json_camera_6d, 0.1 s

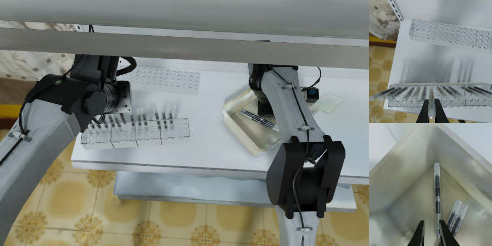R 271 -43 763, 49 30 82, -11 95 -29, 21. L -166 -61 620, -5 -11 99, 100 -7 4, 9. Camera 711, 0 -46 -89
{"right": {"position": [0.271, -0.043, 0.763], "rotation": [0.865, -0.055, -0.499, -0.106, 0.952, -0.288], "gripper": 0.021}, "left": {"position": [-0.166, -0.061, 0.620], "rotation": [-0.062, -0.991, -0.115, 0.997, -0.067, 0.040], "gripper": 0.009}}

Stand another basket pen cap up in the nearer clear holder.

{"right": {"position": [0.287, -0.030, 0.777], "rotation": [0.862, -0.069, -0.501, -0.106, 0.944, -0.313], "gripper": 0.021}, "left": {"position": [-0.164, -0.056, 0.639], "rotation": [-0.041, -0.996, -0.075, 0.997, -0.045, 0.057], "gripper": 0.001}}
